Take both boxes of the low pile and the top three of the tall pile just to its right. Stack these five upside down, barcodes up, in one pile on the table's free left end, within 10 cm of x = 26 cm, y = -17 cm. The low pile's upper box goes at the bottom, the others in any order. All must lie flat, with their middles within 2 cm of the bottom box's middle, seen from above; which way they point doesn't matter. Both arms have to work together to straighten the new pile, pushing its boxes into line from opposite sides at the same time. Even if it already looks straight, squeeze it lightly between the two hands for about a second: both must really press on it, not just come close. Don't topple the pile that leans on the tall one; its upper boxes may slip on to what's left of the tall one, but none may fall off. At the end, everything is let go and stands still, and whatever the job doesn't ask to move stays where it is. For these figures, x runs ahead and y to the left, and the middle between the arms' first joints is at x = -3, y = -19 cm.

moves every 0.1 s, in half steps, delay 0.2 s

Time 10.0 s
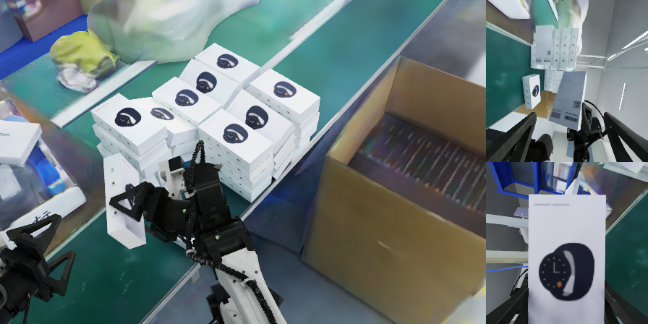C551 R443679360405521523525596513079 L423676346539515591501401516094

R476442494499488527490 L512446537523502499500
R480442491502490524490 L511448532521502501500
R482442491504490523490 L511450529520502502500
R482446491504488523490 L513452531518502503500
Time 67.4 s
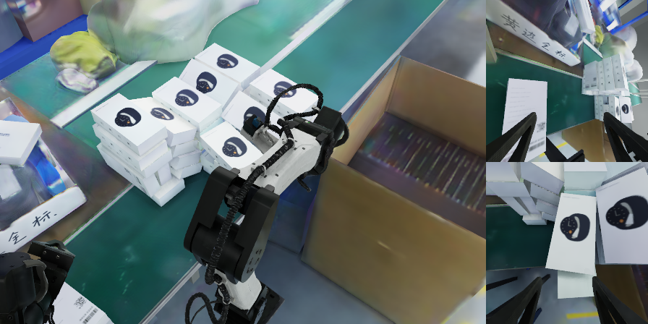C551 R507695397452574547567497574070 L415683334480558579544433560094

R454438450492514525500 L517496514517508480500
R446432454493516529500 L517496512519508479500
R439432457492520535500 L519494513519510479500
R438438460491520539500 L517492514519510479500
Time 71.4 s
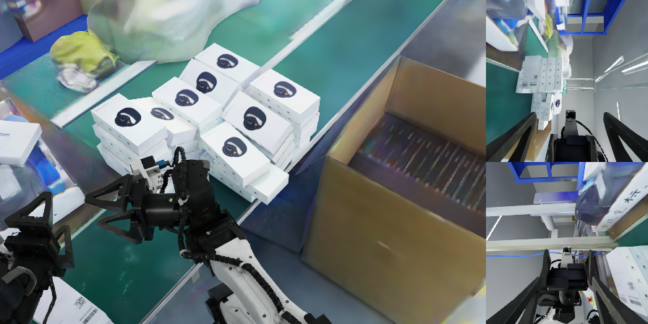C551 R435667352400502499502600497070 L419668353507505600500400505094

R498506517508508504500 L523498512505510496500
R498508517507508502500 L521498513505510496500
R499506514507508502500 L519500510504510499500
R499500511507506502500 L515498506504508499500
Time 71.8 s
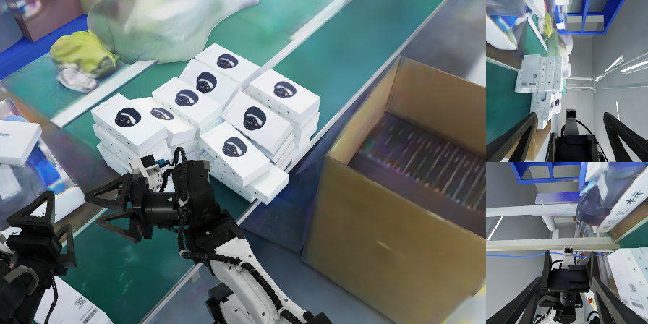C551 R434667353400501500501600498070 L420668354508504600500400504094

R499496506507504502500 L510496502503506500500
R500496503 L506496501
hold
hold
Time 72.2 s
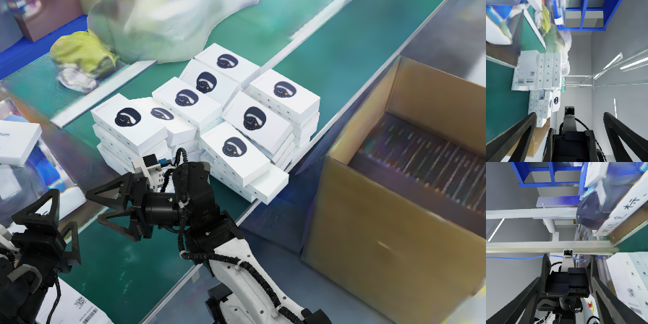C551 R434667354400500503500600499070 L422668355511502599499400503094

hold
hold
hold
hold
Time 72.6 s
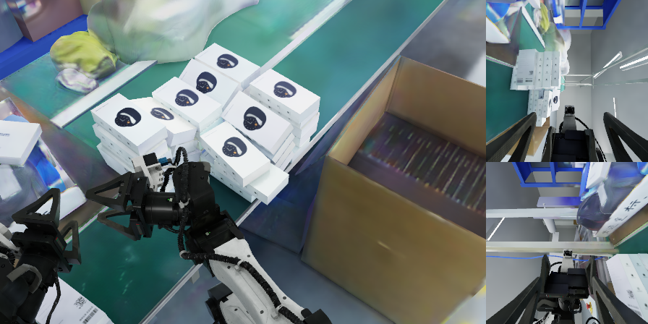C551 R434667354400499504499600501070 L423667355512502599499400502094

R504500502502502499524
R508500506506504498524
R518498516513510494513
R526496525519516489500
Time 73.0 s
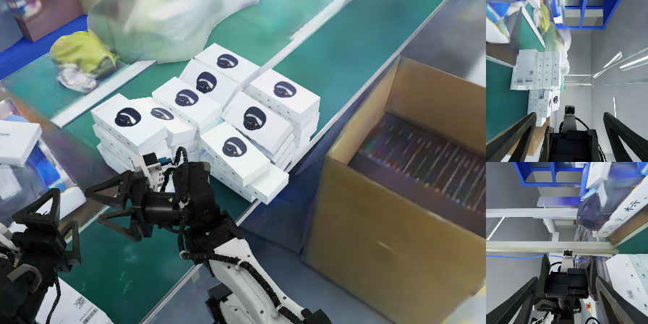C551 R434667354400499504500600502087 L423667355512502599499400502094

R538494536528522484500
R545482538537522482500
R549476540543524480500
R549480537543522477500
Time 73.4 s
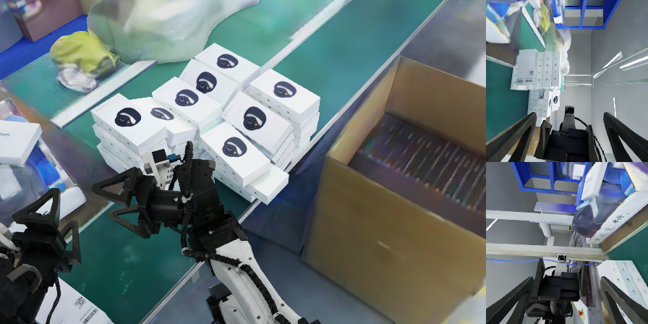C551 R438669359401504513506599510093 L423667355512502599499400502094

R550486532541520474500
R550490532541518471500
R551490530541516468500
R551490528540514467500
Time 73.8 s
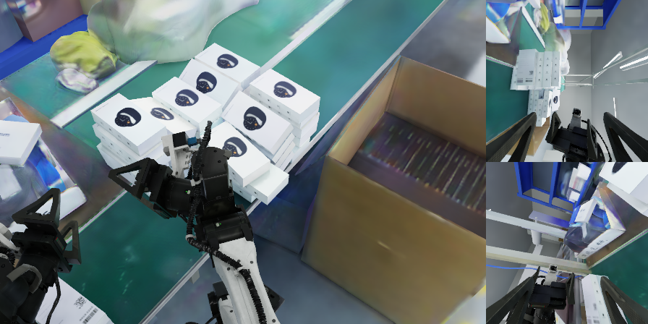C551 R446668368405511530520594529093 L423667355512502599499400502094

R551492528539512465500
R549498527536510462500
R550502529533510462500
R551500528534510459500
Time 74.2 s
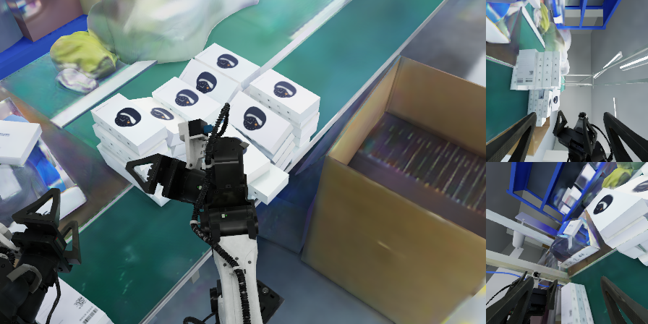C551 R455667375412518545539580544093 L423667355512502599499400502094

R554500531532510458500
R555502532533510455500
R558506535529508453500
R559508534527508451500
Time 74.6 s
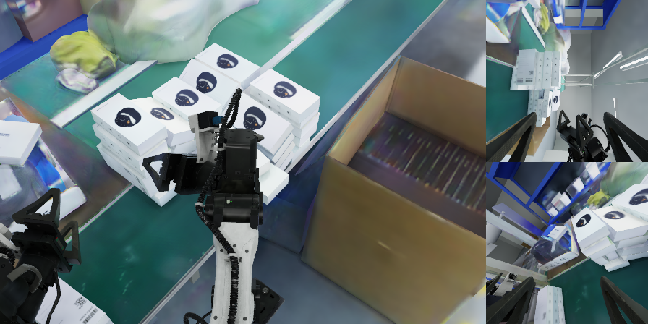C551 R463669381421527555558562553093 L423667355512502599499400502094

R562508534526506450500
R564508533526504450500
R564510533523502447500
R565512534521502447500
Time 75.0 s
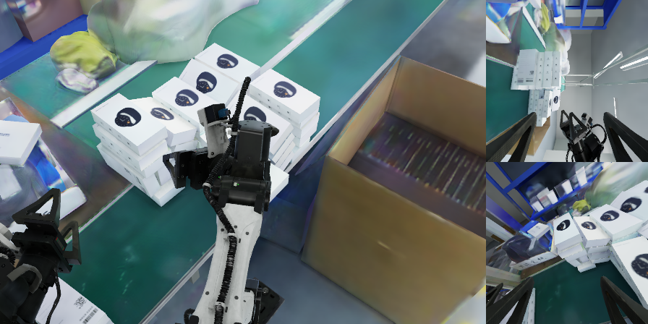C551 R473672389432537563573539556093 L423668355512502599499400503094

R565514534519500445500
R568516535517498445500
R571516535514496444500
R573516535514494444500
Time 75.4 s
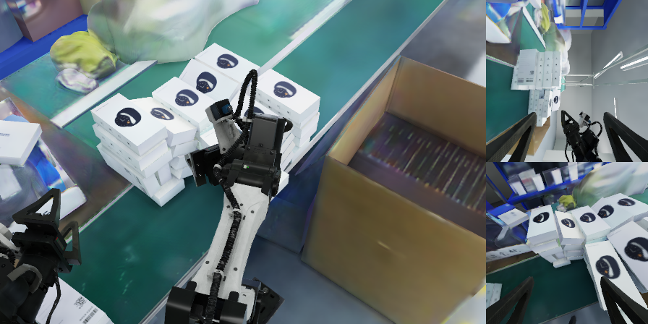C551 R483677396445548568581514557093 L423668355512503599499400503094

R567524533507492452500
R557528528501492460500
R545520523499494470500
R532514517497496481500
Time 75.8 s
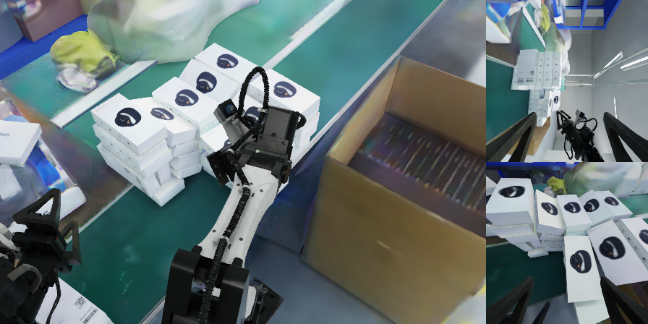C551 R493684402457558569580490559093 L423668355512503599499400503094

R526508512495496488500
R520506512495498494500
R517502512
R514500507496500498500
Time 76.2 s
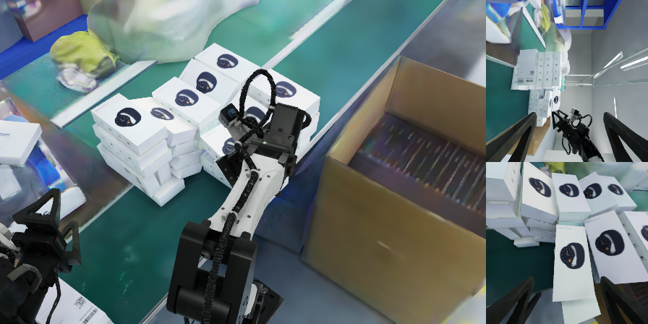C551 R498690405462565566577483562093 L423668355512503599499400503094

R511492507
R509494505497502503500
R508494506497502505500
R508496506495502507500
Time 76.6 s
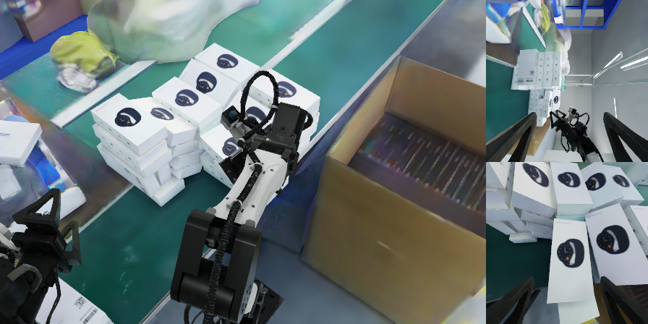C551 R499693405462568563576483563093 L423668355512503599499400503094

R506496508495502507500
R506488508497502505500
R505482506
R505478506
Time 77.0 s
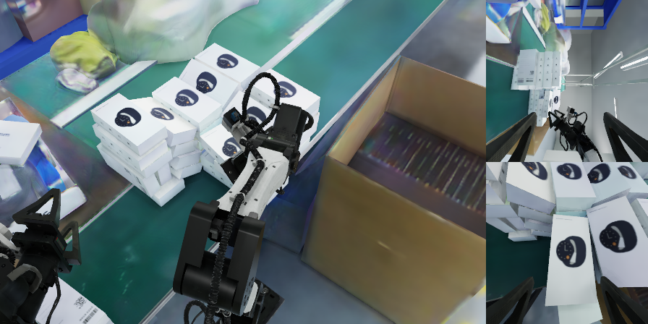C551 R499695406462569561576485564093 L423668355512503599499400503094

R505480503
R504482502
R504482502
R503486500
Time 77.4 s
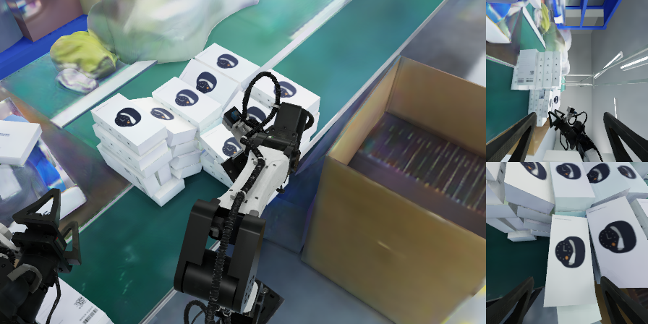C551 R500695406462569561576485564093 L423668355512503599499400503094

R497494497499502506500
R495500494497500505500
R493500495
R493500495
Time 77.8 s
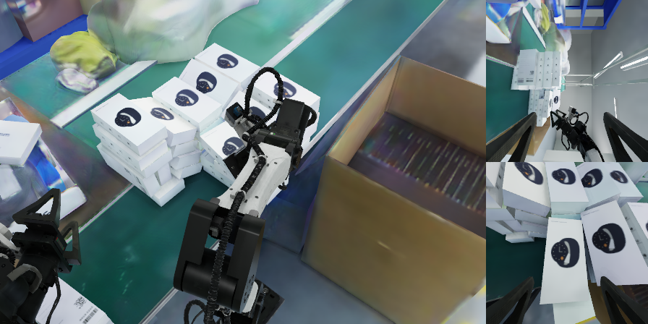C551 R501693407463569562576484563093 L423668355512503599499400503094

R494498499
R496496501
R498498501
hold
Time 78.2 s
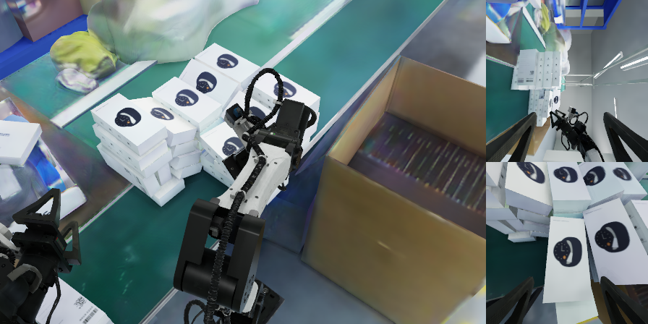C551 R500693406462569561576486563093 L423668355512503599499400503094

hold
hold
R503508503498500501500
R504518505494500502500
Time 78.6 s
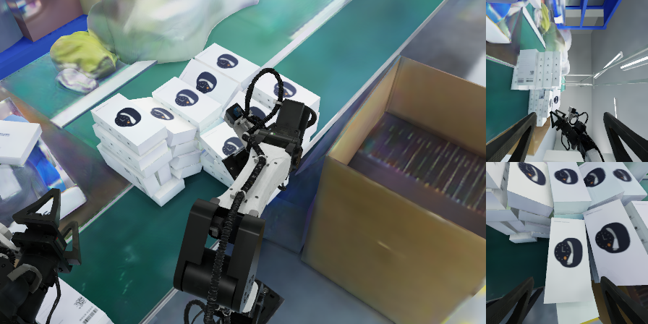C551 R500693406461569561576487563093 L423668355512503599499400503094

R502532506488500505500
R502538506488500505500
R502526506491500502500
R501522504494500502500
R501520504494500502500
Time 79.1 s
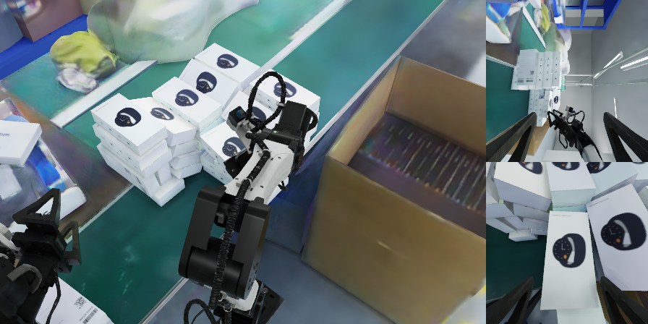C551 R500698407459572557577493564093 L423668355512503599499400503094

R501522504494500502500
R501520504494500502500
R501518504496500501500
R503518503496500501500
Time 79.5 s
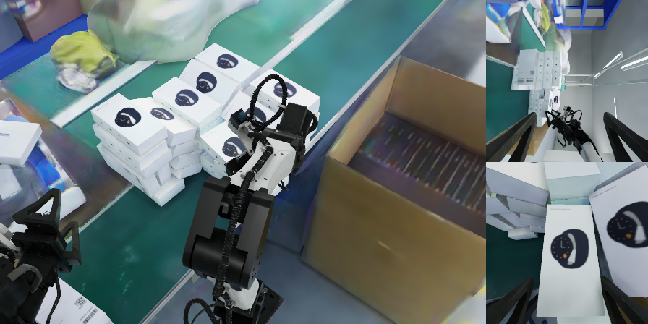C551 R500702407458573554577497564093 L423668355512503599499400503094

R501520502496500501500
R503516503
R501510502
R500506503
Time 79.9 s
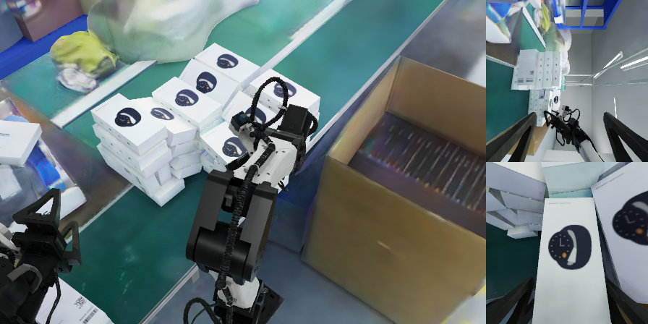C551 R500704407457575551577501564093 L423668355512503599499400503094

R500504503
R503504503
R503504503
R501504502
R501506502
R500506500
R499506498
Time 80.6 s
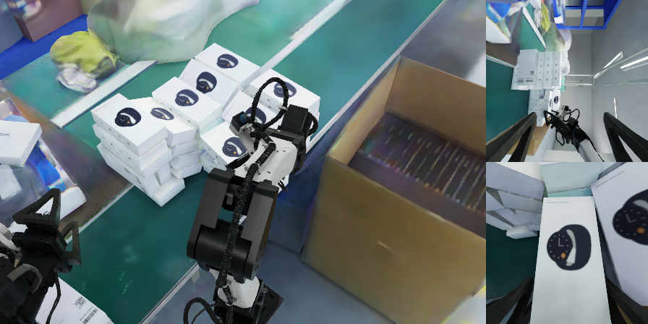C551 R500705407457575551577501563093 L423668355512503599499400503094

R499506496
R499506496
R499506496
R499506496
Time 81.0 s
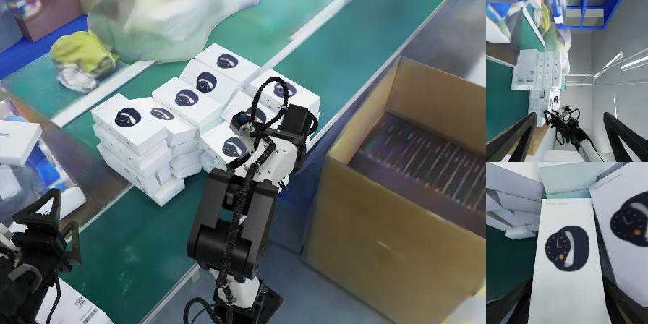C551 R501704408458574552577500563093 L423668355512503599499400503094

R499506496
R499506496
R499504498
hold
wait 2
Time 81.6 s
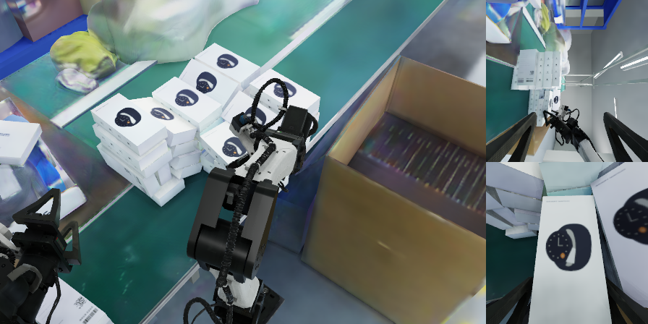C551 R501705407457575551577501563093 L423668355512503599499400503094

R500500500500500500477
R500500500500500500477
R500500500498500501487
R499500498498500501491
R501496494498500501491
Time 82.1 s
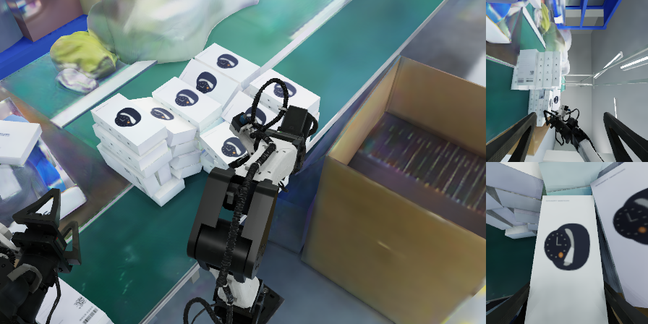C551 R501705407457575551577500563079 L423668355512503599499400503094

R501494489498500501491
R501484476
R499472462
R498450444
R495430431
R492432444
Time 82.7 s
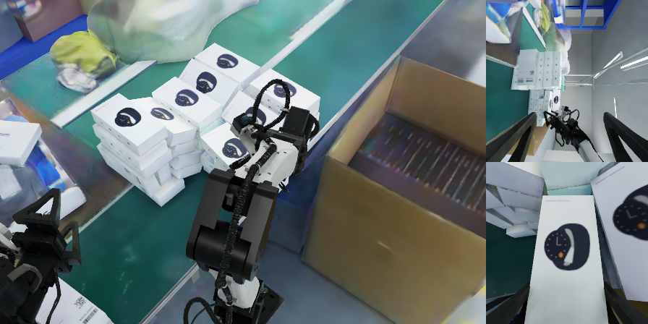C551 R501705405458575550578502563079 L423668355512503599499400503094

R483424449504498505490
R478414451506500511490
R477402454510502512490 L500500500
R466390456513506518490
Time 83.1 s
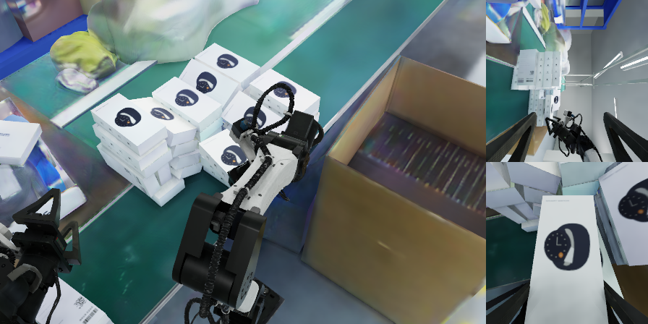C551 R501699396458577548579504562079 L423668355512503599499400503094

R453388453512508527490
R450398456508510532490
R443400454506512539490
R439400455504514546490 L498498501
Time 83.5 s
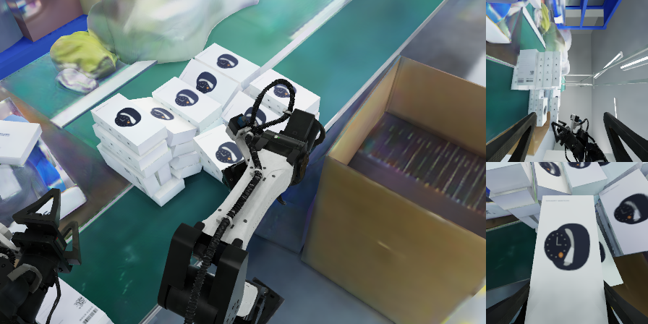C551 R497688389456573551581507559079 L423668355512503599499400503094

R442410462505512543490
R437408459503510547490
R432408455501510551490
R442420465503506541490
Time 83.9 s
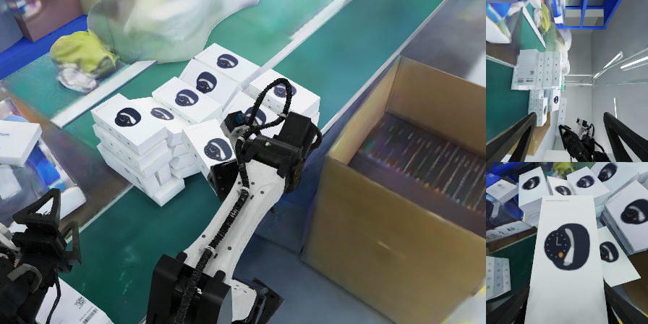C551 R491680383448566554582522553079 L423668355512503599499400503094

R437420461501504546490
R430420459498502551490
R420420454493500558490
R414422449493496560490
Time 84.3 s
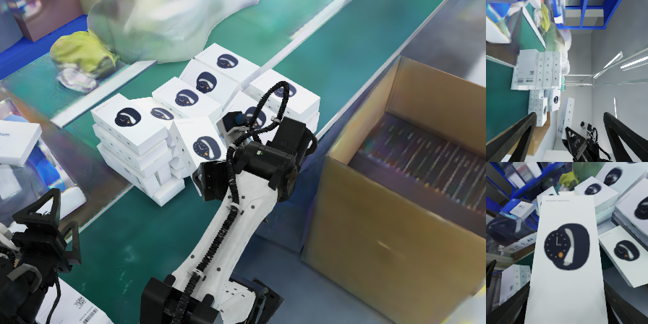C551 R484674378440558555580539546079 L423668355512502599499400502094

R411432449487492563490
R414444449481492562490
R417456457477488560490
R424458464478488558490
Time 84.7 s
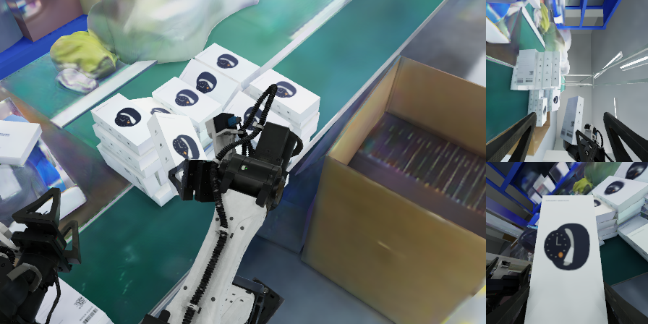C551 R473667371427545551567560543079 L423667355512502599499400502094

R426458470478486555490
R427458472479486553490
R428458476480484551490 L498500501
R431458479480484548490
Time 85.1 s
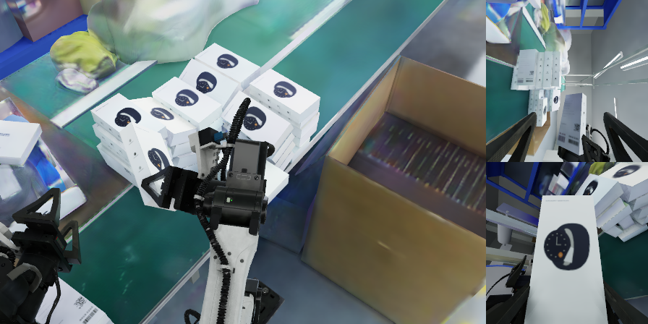C551 R461667364414533539547581534079 L423668355512503599499400503094

R434458487480484542490
R437460490482486541490
R442460496484488537490
R449458498491492533490
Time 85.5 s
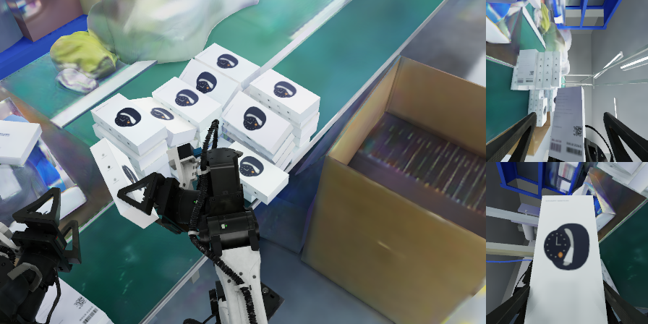C551 R449669357405521521525595519079 L423668355512503599499400503094

R459452503497494531490
R475448510508500525490
R481452511508502522490
R481452508512502521490
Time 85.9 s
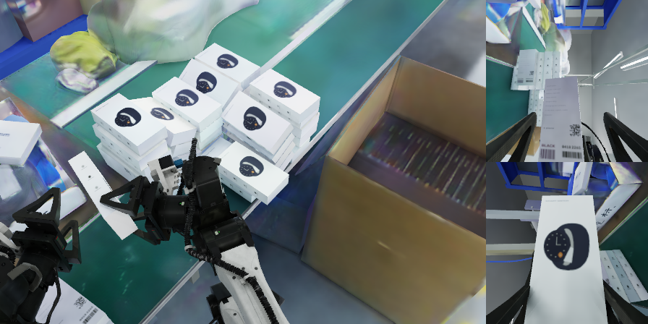C551 R441672355401513509513599503079 L423668355512503599499400503094

R478458502511498519490
R481462503510498518490
R484460506511500519490
R484460503513500518490
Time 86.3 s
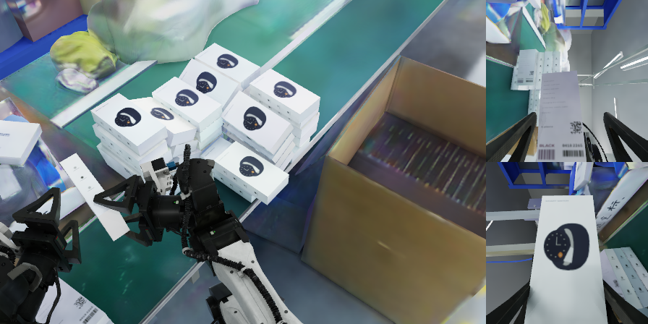C551 R437672354401509504509600497079 L423668355512503599499400503094

R483460501513500518490
R487458503515502518490
R494456505518506516490
R499454508520508515490
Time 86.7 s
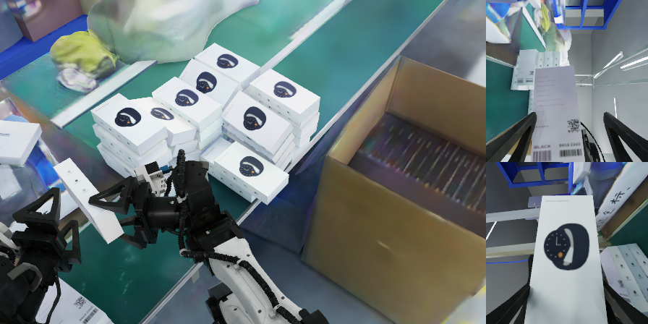C551 R435673353400507500507599492079 L423668355512503599499400503094

R499454508520508515490
R499456508519506513490
R499456508520506512490
R501462507519506510490
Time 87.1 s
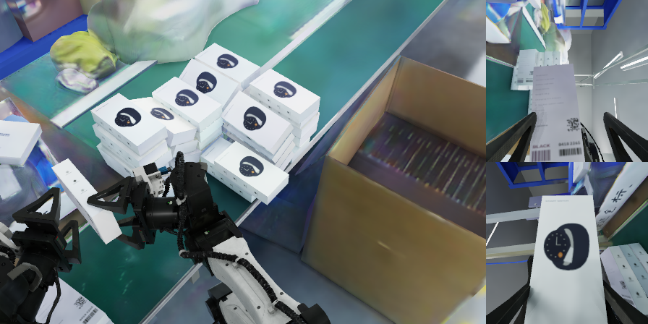C551 R434673354400505500505599491079 L423668355512503599499400503094

R501468504516504510490
R501472502512502508490
R500478500509500505490
R502486499
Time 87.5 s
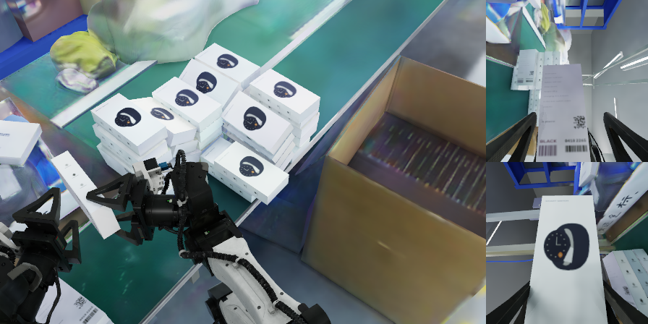C551 R434670355400502503502600496079 L423668355512503599499400503094

R500492500
R500494500
R500494500
R500494500
R500494500
hold
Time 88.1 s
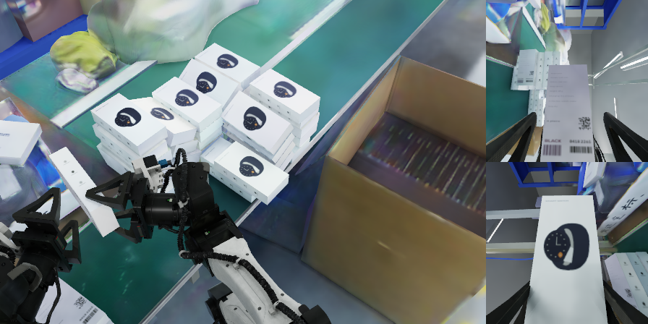C551 R434669355400500503500600499079 L423668355512503599499400503094

hold
hold
hold
hold
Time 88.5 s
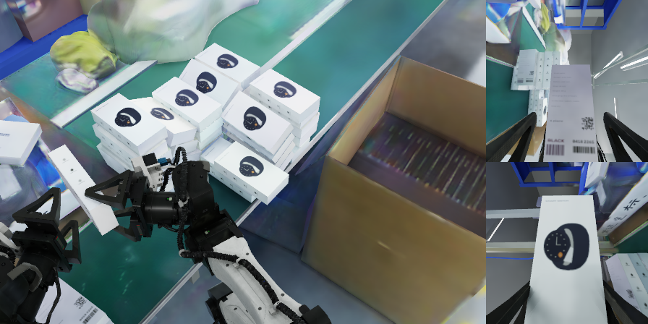C551 R434668355400500503500600500079 L423668355512503599499400503094

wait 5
R495504488497496500490
R489502478499492498490
R486502467500486500490
R487500469500486500490
R491500474500490500490
R493500482500494500490
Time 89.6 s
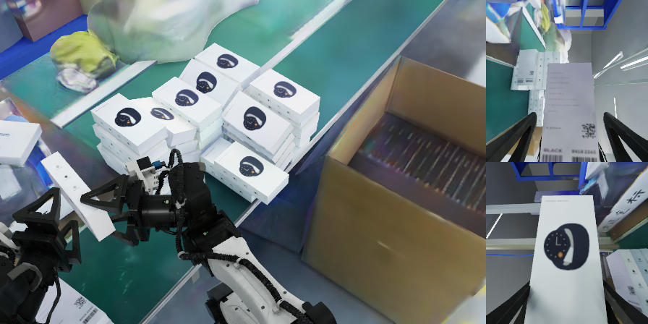C551 R433668351400500498501600499079 L423668355512503599499400503094

R493500482500494500490
R494498484500494500490
R494498484501494502490
R493498482501492502490
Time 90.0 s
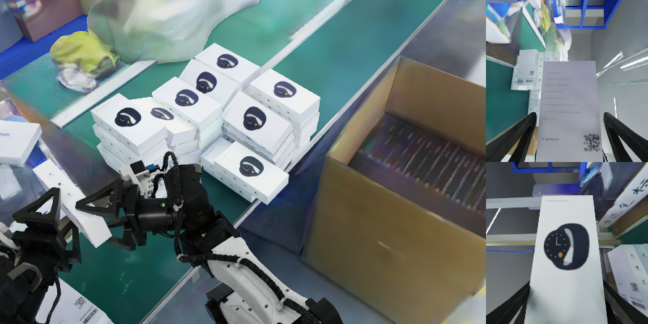C551 R431668348400501493501600499079 L423668355512503599499400503094

R494498484501494502490
R495498488
R498498494
hold
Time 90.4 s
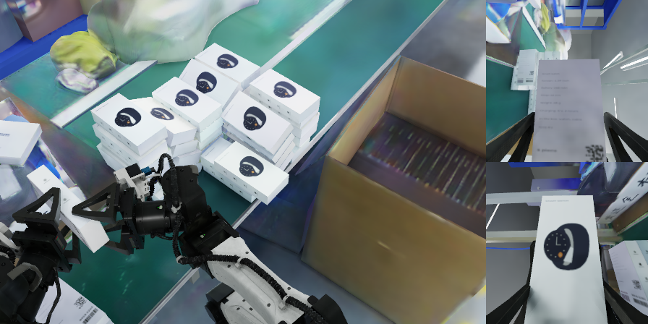C551 R431668346401501489501600499079 L423668355512503599499400503094

hold
hold
L500500500500498500476
L500500500500498500476
L498500501500498500488
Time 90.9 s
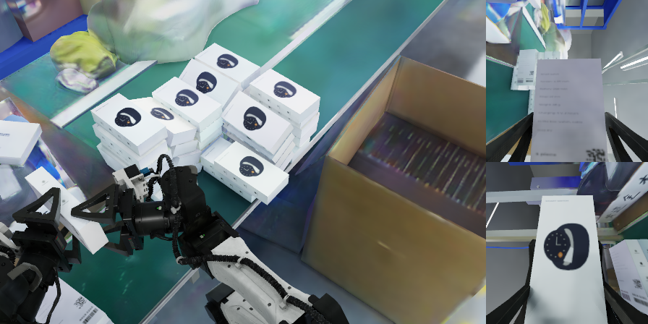C551 R430668345401501488501600499079 L423668355512503599499400503089

L498498501502498499492
L498498501502498499492
L498498501502498499492
R500500500500500500515
R500500500500500500515
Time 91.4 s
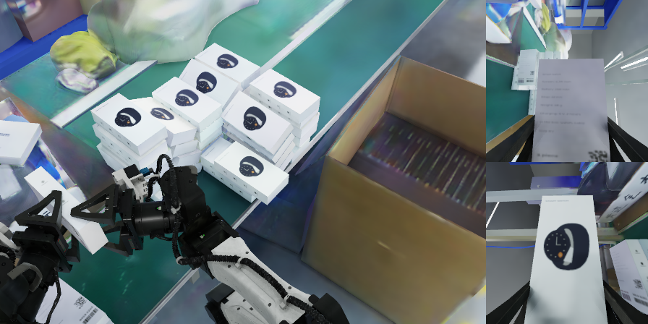C551 R430668345401501488501600499079 L423668355512503599499400503079

R500502500500500500512
R500508500 L502494499
R500508500 L502494499
R500508500 L502494499
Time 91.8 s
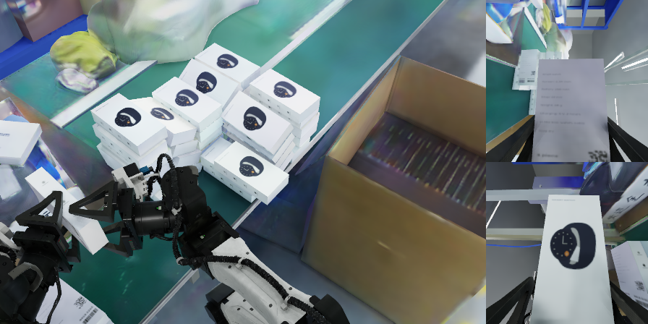C551 R430667345401499489499600501093 L423669356512504599499400504079

R508508509496504498500 L500494487
R515508518496508498500 L499494477501500502490
R530508533502514496500 L496498461495500507490
R543510545505520493500 L494502445489498512490
R548512551514524491500 L490514438475498520490
